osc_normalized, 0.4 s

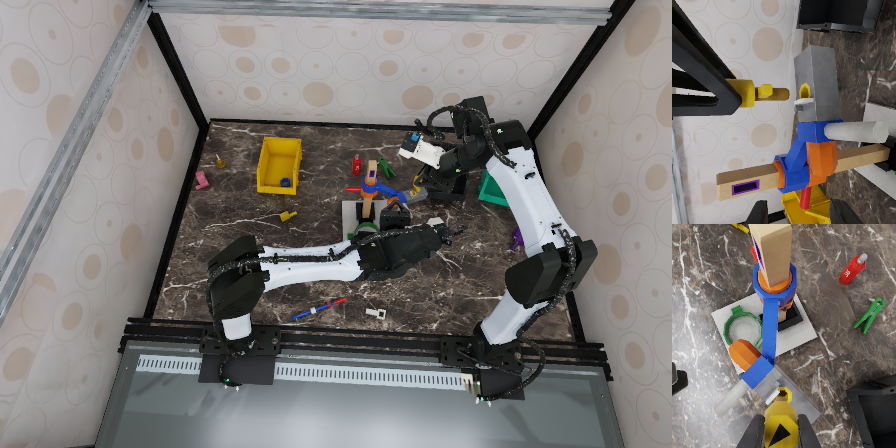R 347 -121 266, 19 49 -85, 94 -35 1, 18. L 278 -67 234, 92 -11 -38, -40 -10 -91, 37. Camera -156 48 978, 46 3 -89, 5 -100 0

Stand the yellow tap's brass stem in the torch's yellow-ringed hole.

[0.015, -0.011, -0.009, 0.020, -0.061, 0.002, 1.00, 0.000, 0.000, 0.000, 0.006, 0.000, -0.002, 0.22]
